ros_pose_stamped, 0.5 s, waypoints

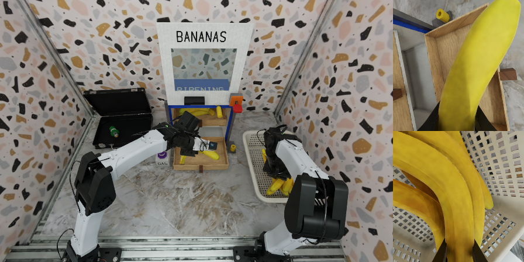R 259 -418 107, -10 -43 -90, -50 -76 42, 27. L 392 -75 141, 36 -42 -83, -88 15 -45, 33. Camera -60 -57 795, 64 -2 -77, -1 -100 1
right_pose: {position: {x: 0.2587, y: -0.4182, z: 0.1072}, orientation: {x: 0.938, y: -0.263, z: 0.010, w: 0.226}}
right_gripper: {position: 0.0266}
left_pose: {position: {x: 0.3915, y: -0.0752, z: 0.1412}, orientation: {x: -0.584, y: 0.759, z: -0.287, w: 0.015}}
left_gripper: {position: 0.0331}

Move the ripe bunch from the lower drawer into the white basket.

right_pose: {position: {x: 0.2580, y: -0.4180, z: 0.1073}, orientation: {x: 0.938, y: -0.262, z: 0.008, w: 0.227}}
right_gripper: {position: 0.0000}
left_pose: {position: {x: 0.3957, y: -0.0753, z: 0.1361}, orientation: {x: -0.589, y: 0.757, z: -0.283, w: 0.023}}
left_gripper: {position: 0.0000}
